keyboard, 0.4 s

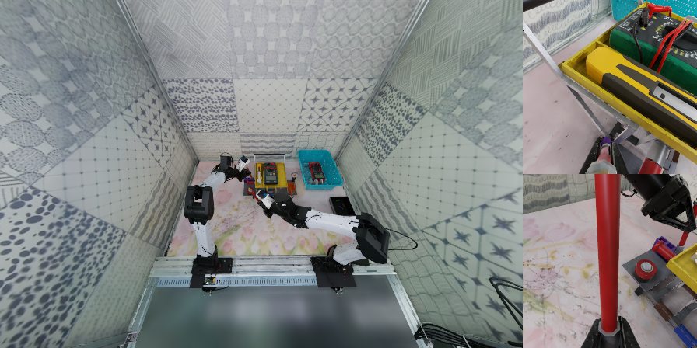R -6 709 379, -72 46 52, 55 -9 83, 14. L -82 741 614, 74 51 43, 56 -12 -82, 10. Camera 887, 0 77 63, 100 0 0

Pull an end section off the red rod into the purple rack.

R> x14 L> d5 r1 w1 i1 j4 x10
